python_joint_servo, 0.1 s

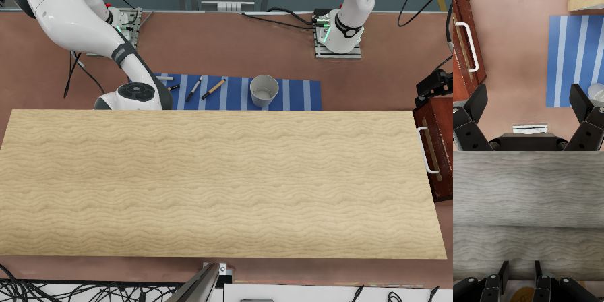R joints 20 46 13 -63 -39 138 47, 816 -150 300, 62 0 -78, 2 -100 1, 36. L joints -15 2 14 -88 -1 91 1, 574 501 480, 4 -1 -100, -6 -100 0, 88. Camera 880 27 1034, -32 -1 -95, -1 100 -1
right.servo_j([0.342, 0.795, 0.232, -1.097, -0.683, 2.409, 0.822])
right.gripper.move(0.036)
left.servo_j([-0.268, 0.041, 0.247, -1.540, -0.015, 1.589, 0.024])
left.gripper.move(0.088)

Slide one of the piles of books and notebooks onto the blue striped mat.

right.servo_j([0.329, 0.695, 0.244, -1.260, -0.673, 2.422, 0.875])
